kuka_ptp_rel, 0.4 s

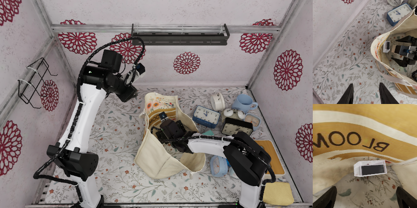R joints 46 110 64 -2 25 7, 382 -8 74, 75 15 -64, 38 -89 24, 92. L joints -15 106 129 -78 13 34, 402 157 334, 49 -36 -80, -76 -63 -18, 41. Camera -128 62 891, 64 -1 -77, -1 -100 0

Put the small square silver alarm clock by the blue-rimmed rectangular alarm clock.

R: PTP_REL {A1 -1.92, A2 6.00, A3 3.21, A4 3.28, A5 -1.94, A6 -1.16}
R: GRIP(93.3)
L: GRIP(41.3)
